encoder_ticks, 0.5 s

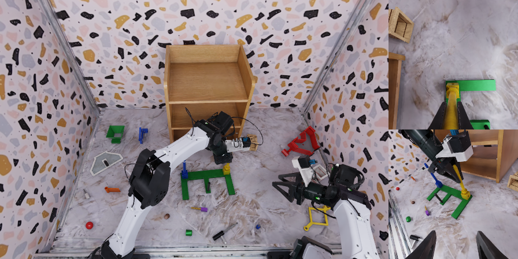R joints -24 53 37 -48 -66 -41, 220 -244 188, 55 73 -40, 65 -68 -34, 50. L joints -43 129 117 -53 21 39, 354 -94 118, 5 -49 -87, -100 -9 -1, 12. Camera -127 69 883, 64 -3 -77, -2 -100 2
1771,2648,2471,1506,1301,1583,50,1558,3520,3379,1447,2288,2492,12

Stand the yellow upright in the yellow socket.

1771,2648,2471,1506,1301,1583,50,1559,3520,3355,1471,2288,2492,0
